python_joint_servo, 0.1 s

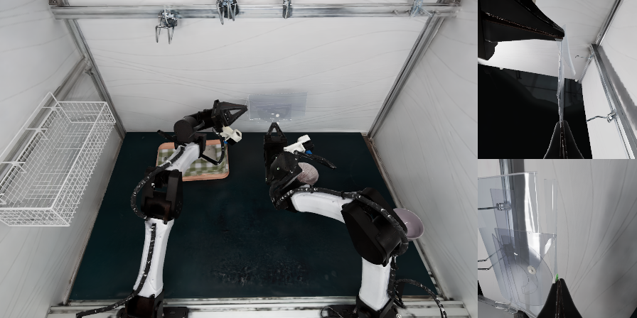R joints 38 111 70 59 40 75, 484 -60 311, 97 -6 23, 23 -6 -97, 2. L joints -12 143 122 81 67 113, 508 40 364, 0 -94 33, 99 -5 -15, 1. Camera -129 61 886, 64 -1 -77, -1 -100 0
right.servo_j([0.660, 1.940, 1.223, 1.032, 0.698, 1.312])
right.gripper.move(0.002)
left.servo_j([-0.217, 2.499, 2.131, 1.418, 1.175, 1.977])
left.gripper.move(0.001)

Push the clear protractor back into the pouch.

right.servo_j([0.660, 1.940, 1.223, 1.032, 0.698, 1.315])
right.gripper.move(0.000)
left.servo_j([-0.216, 2.511, 2.141, 1.422, 1.182, 1.974])
left.gripper.move(0.000)
